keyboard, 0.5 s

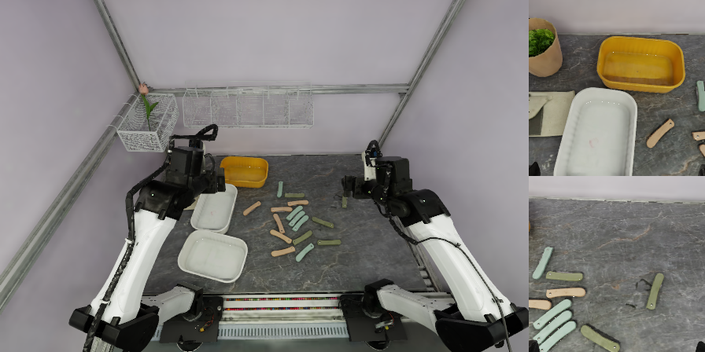R 311 554 439, -5 62 78, 100 1 5, 94. L -177 517 428, 3 63 78, 100 -2 -2, 94. Camera 875, 0 77 64, 100 -1 0

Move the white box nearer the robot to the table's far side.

R> a28 r51 s35 k8 q5 L> d16 r22 s17 k7 e3 j1
